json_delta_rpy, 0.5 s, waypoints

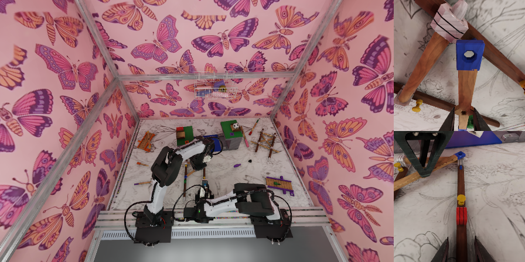R 150 35 23, 86 -4 -50, -5 -100 -1, 29. L 258 86 48, -14 19 -97, -82 -57 1, 20. Camera -121 73 886, 64 0 -77, -2 -100 -1

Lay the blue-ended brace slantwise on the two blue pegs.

{"right": {"position": {"x": 0.0, "y": 0.0, "z": 0.1}, "rotation": {"roll": 0.0, "pitch": 0.0, "yaw": -0.1}, "grip": 0.34}, "left": {"position": {"x": -2.1, "y": 2.4, "z": -5.5}, "rotation": {"roll": 1.4, "pitch": 1.1, "yaw": -2.8}, "grip": 0.00}}
